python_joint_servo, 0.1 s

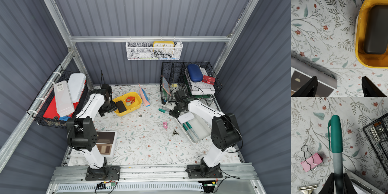R joints 19 100 71 -40 -10 -38, 365 -143 96, 27 28 -92, 85 -52 9, 13. L joints -3 101 85 -65 -6 -32, 359 304 129, 15 8 -99, 51 -86 1, 73. Camera -123 55 895, 63 -1 -78, -2 -100 0
right.servo_j([0.334, 1.748, 1.243, -0.692, -0.172, -0.670])
right.gripper.move(0.013)
left.servo_j([-0.045, 1.762, 1.476, -1.134, -0.111, -0.556])
left.gripper.move(0.073)

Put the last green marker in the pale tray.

right.servo_j([0.194, 1.493, 1.005, -0.626, -0.140, -0.568])
right.gripper.move(0.000)
left.gripper.move(0.072)
